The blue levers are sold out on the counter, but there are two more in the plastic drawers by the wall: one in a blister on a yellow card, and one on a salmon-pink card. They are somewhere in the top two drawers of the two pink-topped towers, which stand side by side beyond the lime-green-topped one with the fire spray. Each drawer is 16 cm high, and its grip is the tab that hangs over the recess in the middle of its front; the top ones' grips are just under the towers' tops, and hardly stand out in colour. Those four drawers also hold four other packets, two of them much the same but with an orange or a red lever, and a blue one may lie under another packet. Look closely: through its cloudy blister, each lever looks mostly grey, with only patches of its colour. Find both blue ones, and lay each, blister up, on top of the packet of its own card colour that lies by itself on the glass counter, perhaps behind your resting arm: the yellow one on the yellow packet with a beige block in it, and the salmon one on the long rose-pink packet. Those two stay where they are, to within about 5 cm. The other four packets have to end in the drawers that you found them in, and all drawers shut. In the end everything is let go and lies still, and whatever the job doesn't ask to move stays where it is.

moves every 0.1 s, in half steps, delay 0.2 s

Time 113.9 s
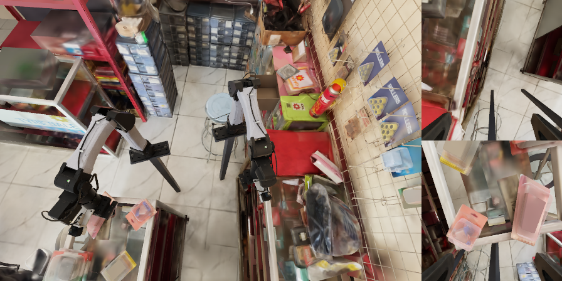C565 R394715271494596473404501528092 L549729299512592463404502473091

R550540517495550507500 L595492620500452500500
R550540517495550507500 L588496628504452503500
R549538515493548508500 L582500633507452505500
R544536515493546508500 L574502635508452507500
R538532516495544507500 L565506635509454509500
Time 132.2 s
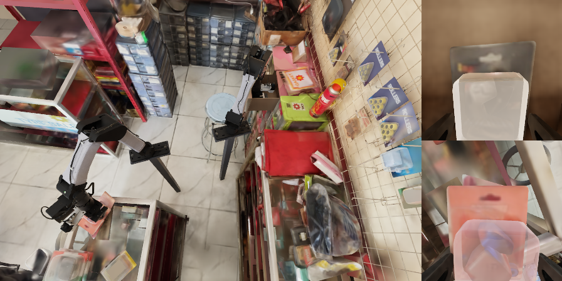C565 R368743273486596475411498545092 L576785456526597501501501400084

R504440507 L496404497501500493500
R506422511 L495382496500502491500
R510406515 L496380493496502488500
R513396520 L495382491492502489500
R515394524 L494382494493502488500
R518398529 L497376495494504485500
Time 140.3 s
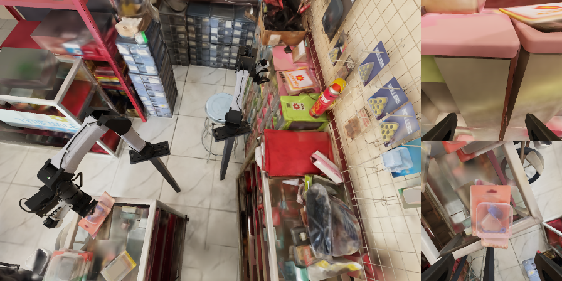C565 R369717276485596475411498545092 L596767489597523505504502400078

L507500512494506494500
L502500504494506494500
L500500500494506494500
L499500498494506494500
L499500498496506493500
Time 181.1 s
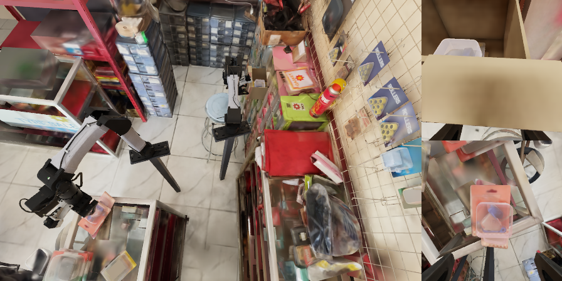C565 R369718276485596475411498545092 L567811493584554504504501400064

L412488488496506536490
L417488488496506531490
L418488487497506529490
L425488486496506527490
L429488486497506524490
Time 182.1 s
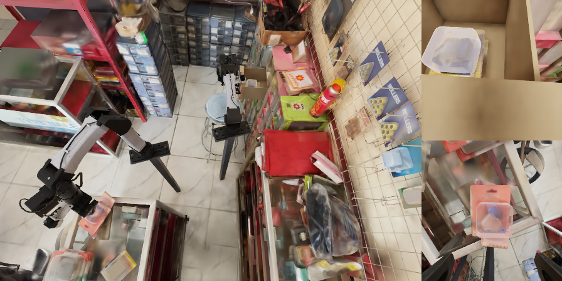C565 R369718276485596475411498545092 L553811493574567503503502400064

L411488486496504518490
L411488486496504518490
L413488485496502518490
L413488485496502518490
L413488485496502518490
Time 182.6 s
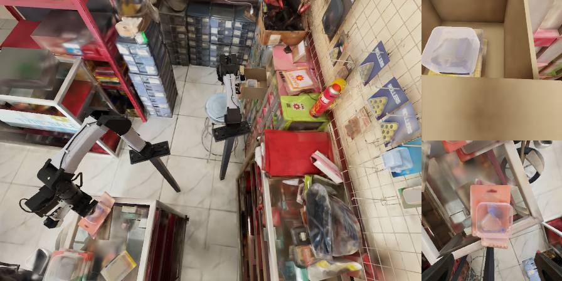C565 R369718276485596475411498545092 L553811493573568502501502400063

L413488485496502518490
L413488485496502518490
L413488485496502518490
L413488485496502518490
L431488485496502518529
L450488486496502518529
L485484488493498513520
L542476489494500506500
L536468499
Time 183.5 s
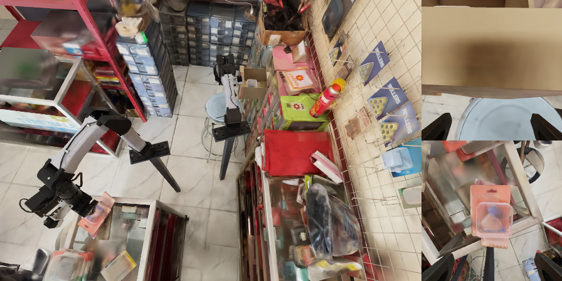C565 R369718276485596475411498545092 L546814492569572503502503400091

L504458516
L468434533503490505500
L457414534501484506500
L456382537498474508500
L464358535496466509500
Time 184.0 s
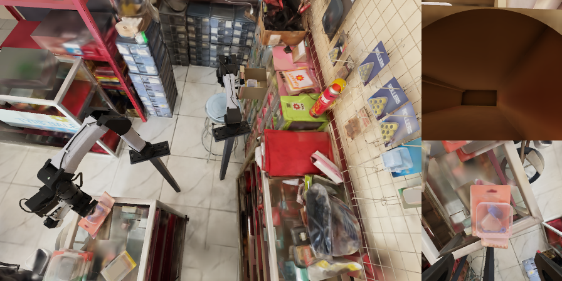C565 R369718276485596475411498545092 L549815488568573499500499400091

L479350534494462510500
L489354535494458510500
L496374536494456510500
L502390530492456511500
L510416527492456511500
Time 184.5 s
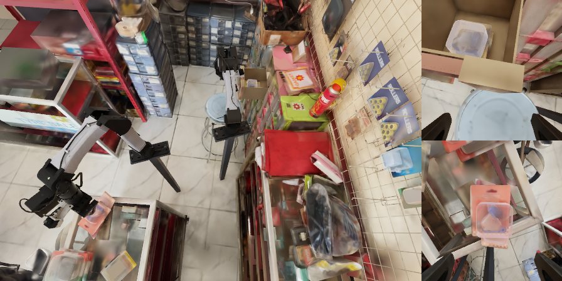C565 R369718276485596475411498545092 L545796492563577510517498402091

L520434525492458511500
L526450527494458510500
L525456530497456511500
L524456533498456510500
L524452537501454511500
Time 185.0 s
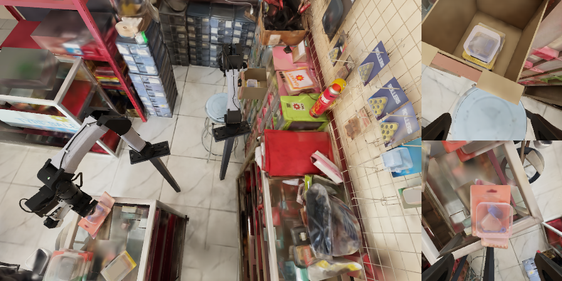C565 R369718276485596475411498545092 L548788494555582517538493408091

L525450543504454512500
L527450542504452512500
L527450542504452512500
L527450542504450512500
L527450542504448512500
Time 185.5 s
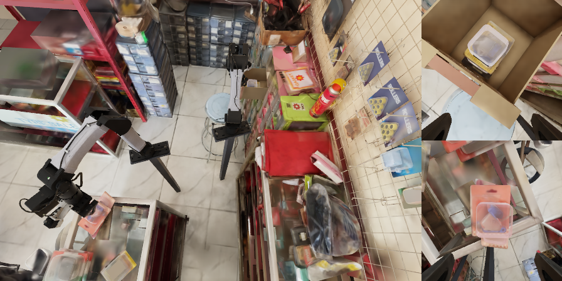C565 R369718276485596475411498545092 L555789495544587522558491419091

L527450542504448512500
L527448542505446513500
L526446545507446512500
L527444551508446511500
L530442557508444511500
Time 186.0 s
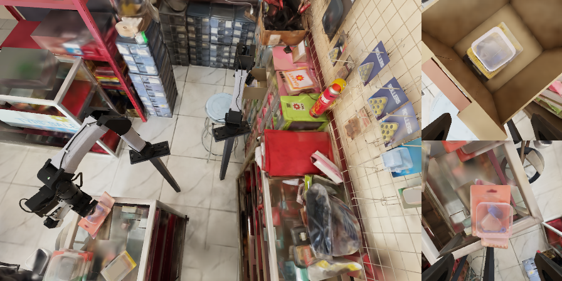C565 R369718276485596475411498545092 L561791495530592525576493435091

L530448552507444512500
L529462541502444512500
L525478525497442515500
L520496517492442515500
L515504508489442517500
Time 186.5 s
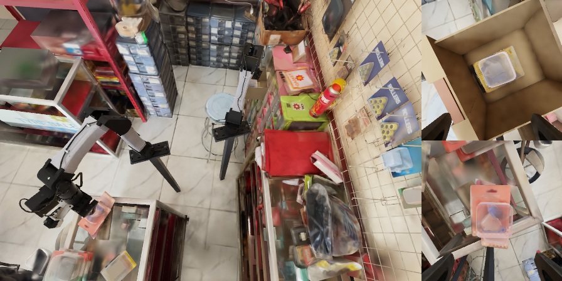C565 R369718276485596475411498545092 L571785503517592534590500457091

L512504505489444517500
L507498505491450516500
L502494504492454515500
L496492500494462514500
L493492499496468514500
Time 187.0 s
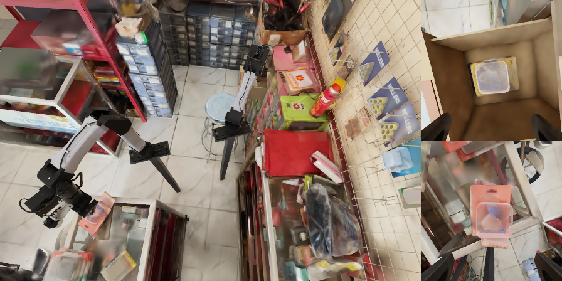C565 R369718276485596475411498545092 L578787507502595532598504481091

L489492497498476513500
L487490498498482510500
L487490498500486509500
L488488502502490508500
L491486505502490508500
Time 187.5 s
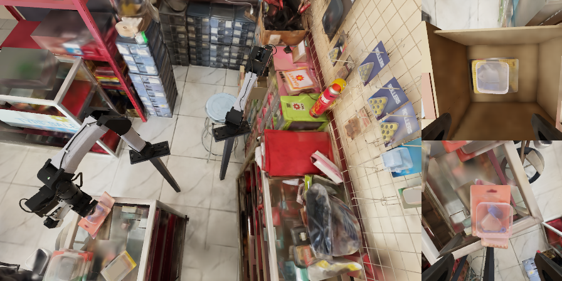C565 R369718276485596475411498545092 L579788507496596529599507493091

L491486505502492508500
L494488506503494505500
L496492502
L497496499
hold
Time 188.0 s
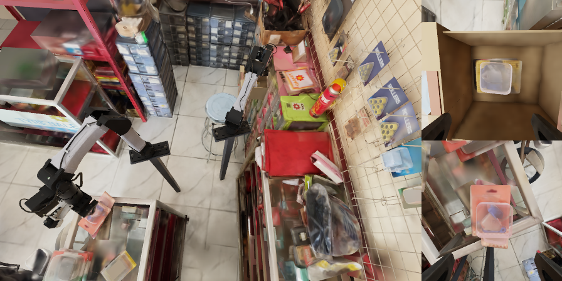C565 R369718276485596475411498545092 L578786507492595530599510496091

hold
hold
L501496502
L501496502
L501496502
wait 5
L504516512508496498500
L507534521514490497500
L507556521513490495500
L504580516510490497500
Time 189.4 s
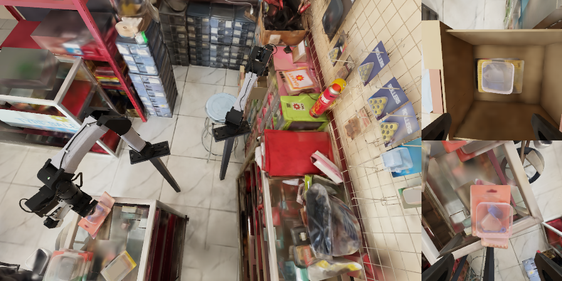C565 R369718276485596475411498545092 L577786507491595530599510498091

L499594507504494498500
L497588504
L501566511
L505538518508496498500
L505528522510496497500
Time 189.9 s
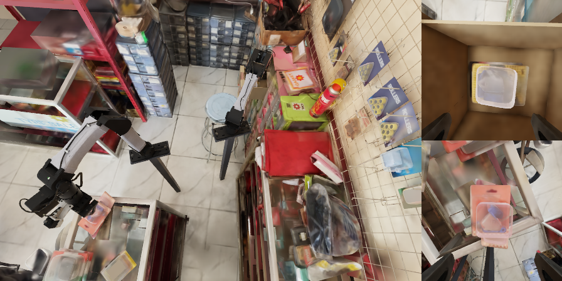C565 R369718276485596475411498545092 L577798508491594532600510500091

L505526522508496498500
L504528520507496496500
L501534515505496497500
L499534512
L500534513
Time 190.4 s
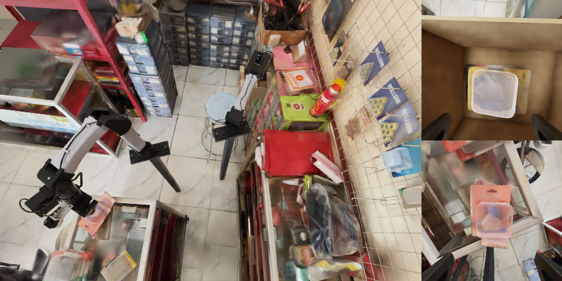C565 R369718276485596475411498545092 L578802509491594533600509501091

L501532515
L501524515505498497500
L500518513505498497500
L502516512
L501516511
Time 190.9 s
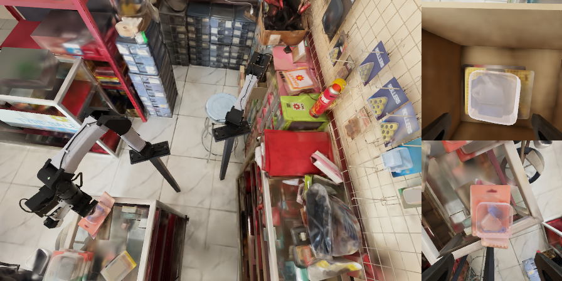C565 R369718276485596475411498545092 L578806509491594533600509501091

L500516509
L498516510
L499514507
L501508506
L503502505
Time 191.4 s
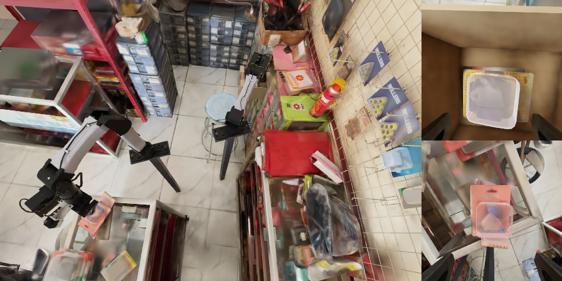C565 R369718276485596475411498545092 L578807510492594534600508501091

L503496505
L501496502
L500498500
L497500499
hold
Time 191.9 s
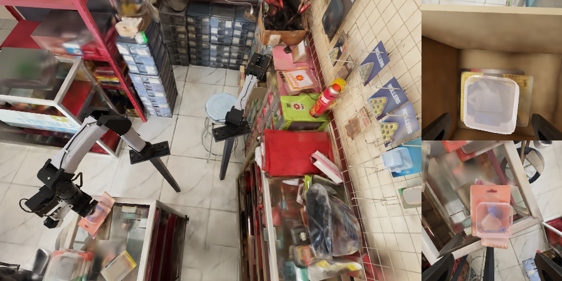C565 R369718276485596475411498545092 L579808511492593535600508501091

L499516498
L499528498
L496538497
L495532496
L498526496
L502516504
L501516506
L500520504
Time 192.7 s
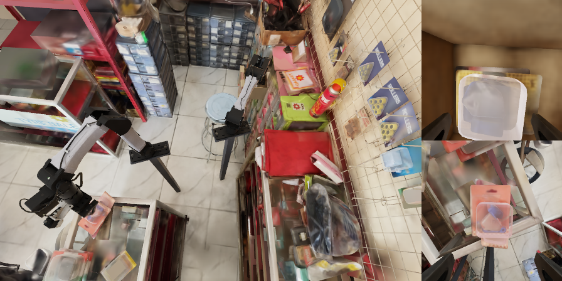C565 R369718276485596475411498545092 L578813510492594534600508501091

L498522501
L497522499
L497518499
L498510501
L499504503
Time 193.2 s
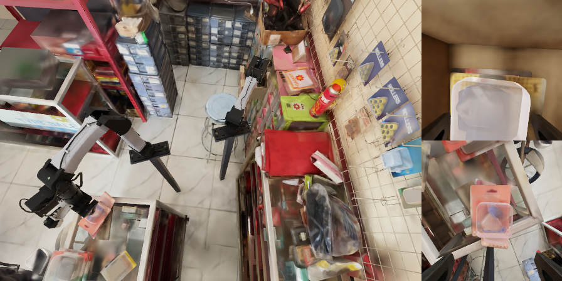C565 R369718276485596475411498545092 L579817510492593535600508501091

hold
hold
L499502503501500502495
L499504503499500503495
L498504501499500503490
L495504496499500503490
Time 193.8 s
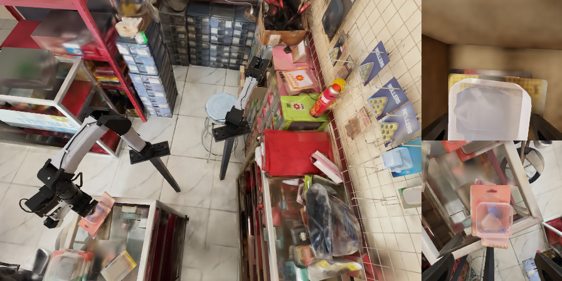C565 R369718276485596475411498545092 L579817511493593535600507501088

L494470489497500504490
L495436487496500502490
L497404486496500502490
L503366496500500500490
L509342509505500497490
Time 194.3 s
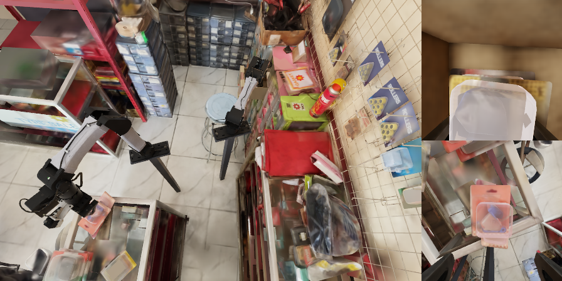C565 R369718276485596475411498545092 L578817509491594534600509502073

L511332512508500498490
L504340498506498499495
L496352480503498501495
L492396472498500501495
L496430480498500501505
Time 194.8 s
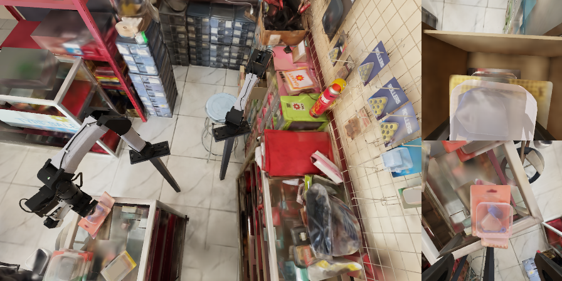C565 R369718276485596475411498545092 L578795510491593537600508502071

L500456487
L501466488
L503464489
L502462492
L505462497
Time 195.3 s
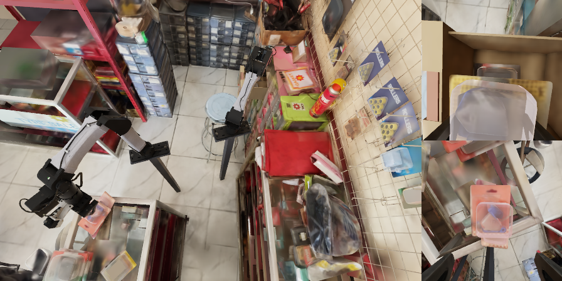C565 R369718276485596475411498545092 L577789508490593535600509503071

L506464503
L506476506
L501494502
L499506498
L498510496
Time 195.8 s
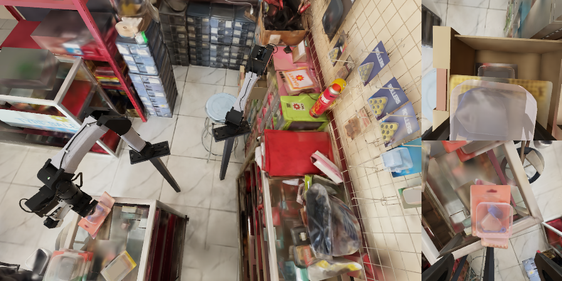C565 R369718276485596475411498545092 L577784508491593536600509502071

L498510496
L499508498
L499508498
L499508498
L499508498
L499508498
L499508498
L499508498
L499508498
L499506498
L499506498
L499506498
L499506498
R505488493500494500500 L494492489
R507474487498486501500 L492476481
R511448474495472503500 L484440465
R519430463493460504500 L484392461
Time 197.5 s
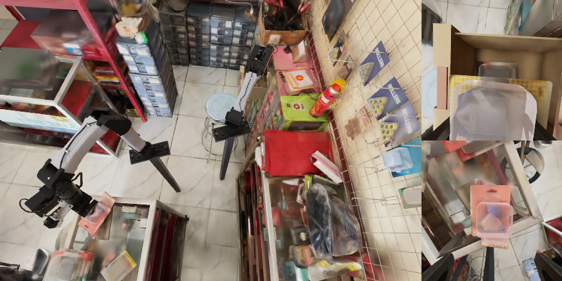C565 R369717276485596475411498545092 L576785506490593534599510502071

R529428460494452501500 L485338458511500494500
R535434463496450497500 L487314457514500493500
R533450473500454496500 L492322438512504493500
R532462479501460493500 L494346412505508497500
R530474484501468493500 L508374387500514500500
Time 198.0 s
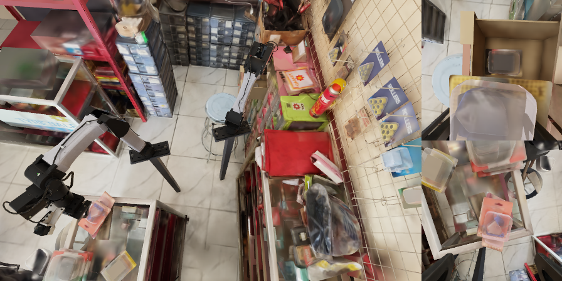C565 R370703269486593466403495526092 L572768495490593535600510502071

R527480488501474493500 L520390376498518501500
R522490491502480495500 L531406366500522500500
R519496492500486496500 L534416362500526500500
R514500493500490496500 L532426359500528500500
R513502491499492494500 L529432358500530500500
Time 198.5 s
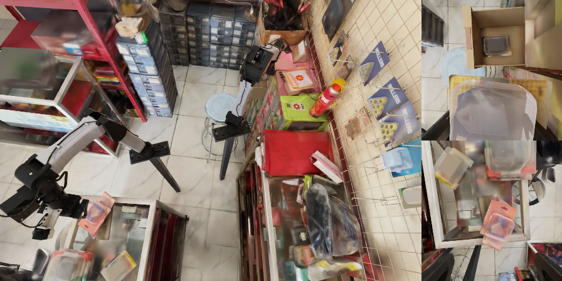C565 R373698266492593465401496512092 L577746473495593537599509490071

R513500491499494494500 L524438356502532499500
R511500490499494494500 L523444355500534500500
R509500491498494496500 L517448353500538500500
R506498494 L515454354500542500500
R505498497 L507460351500546500500
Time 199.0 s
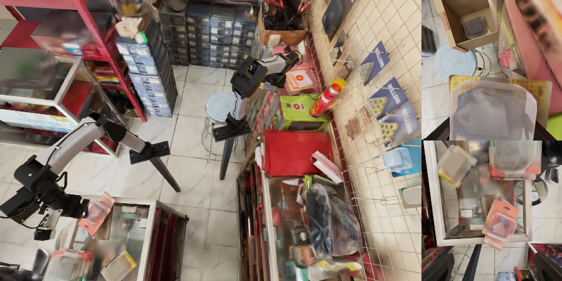C565 R374698266494594465400497509092 L585735443505593537593509465071

L502464350500550500500
L497470357501554502500
L495474362501556502500
L495480378501556502500
L497484388500558500500
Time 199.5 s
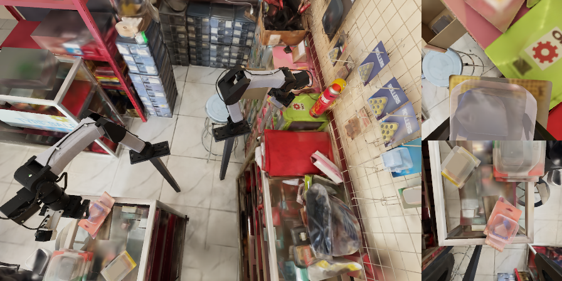C565 R375698265496593465400498507092 L591729411520593532573508432071

L500488398500560500500
L506490400500564500500
L507490397498568501500
L504492396496572500500
L499492392496574500500
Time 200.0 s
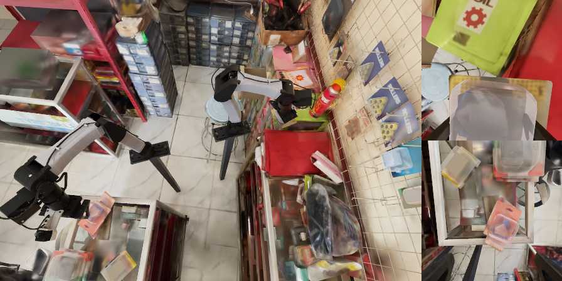C565 R375698265496593465400498507092 L592727387530593523541510409071

L495490387495574498500
L491490385494574497500
L488490384491574496500
L482488385491574496500
L479488382489576497500
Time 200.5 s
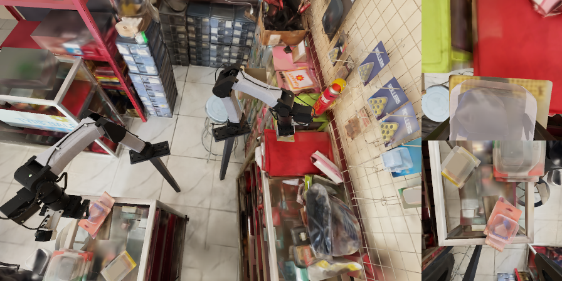C565 R375698265496593465400498507092 L590728367534594509496511401071

L470488383489576497500
L464488381488576495500
L458486382488576495500
L452488383487576498500
L445490380488576499500
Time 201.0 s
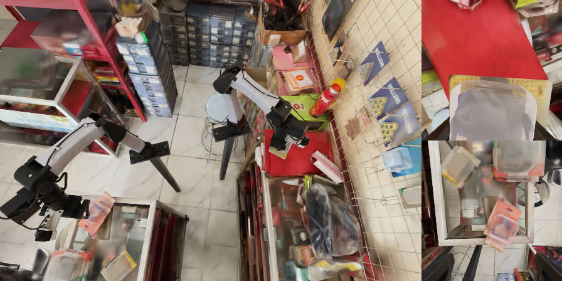C565 R375698265496593465400498507092 L582728346534594493453510413071

L440490373488576499500
L433488361486574499500
L430482351483574498500
L427480344481568499500
L423482342479564500500
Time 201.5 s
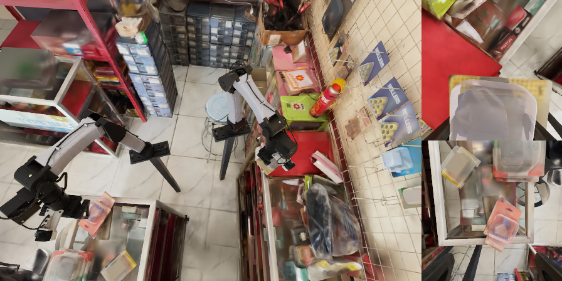C565 R375698265496593465400498507092 L568731327524595481418509444071

L413484345479560500500
L406486348480556501500
L396486354481552503500
L389486359481550503500
L380486371482548505500
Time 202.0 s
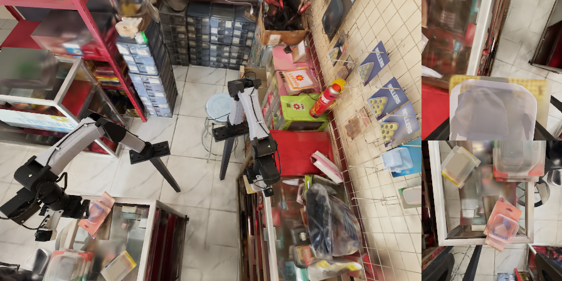C565 R375698265496593465400498507092 L550734302514595473403508479071

L371486380483548507500
L363486391483546507500
L356488399486546507500
L349490412486544507500
L347490420489544508500
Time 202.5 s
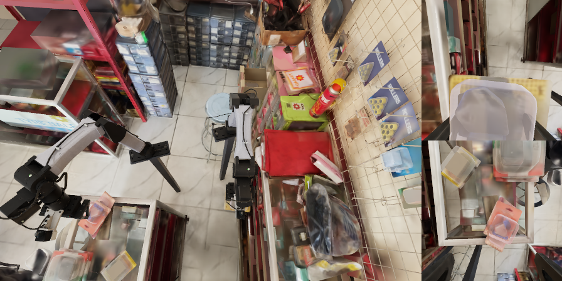C565 R375698265496593465400498507092 L526736283505595468401508508071

L344492436489542508500
L341492444489542510500
L338492459491540509500
L335494465494540510500
L333494480496540509500
